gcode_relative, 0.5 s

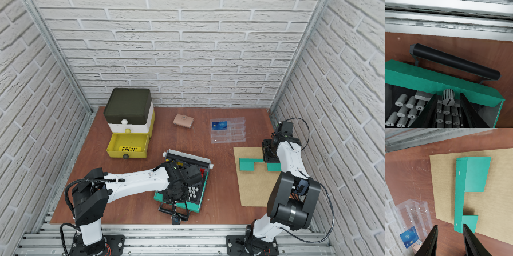R 355 -415 121, 40 -4 -92, -92 1 -40, 36. L 157 0 65, 1 0 -100, -7 100 0, 36. Camera -124 -56 905, 63 -1 -78, 0 -100 1

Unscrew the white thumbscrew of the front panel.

T1 G91 G1 X0.3 Y-0.1 Z0.2
T2 G91 G1 X0.7 Y0.0 Z0.0 A0.0 B-0.3 C0.0 S6.2
